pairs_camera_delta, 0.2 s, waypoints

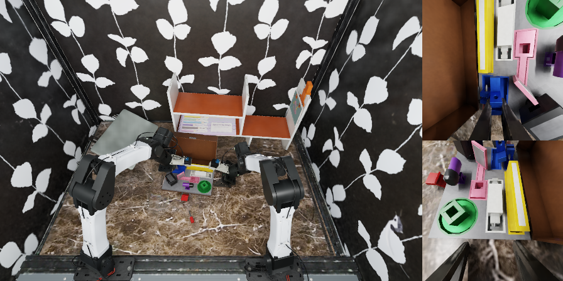R 27 176 986, -73 39 57, 10 -76 64, 70. L -163 121 979, 33 43 84, -11 90 -41, 16. Camera 882, 2 -65 -76

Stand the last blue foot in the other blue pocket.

R: position x=+0 y=+0 z=+0 grip=+1 | L: position x=-5 y=+10 z=+6 rotation rx=-0.9 ry=-1.7 rz=+0.1 grip=-16
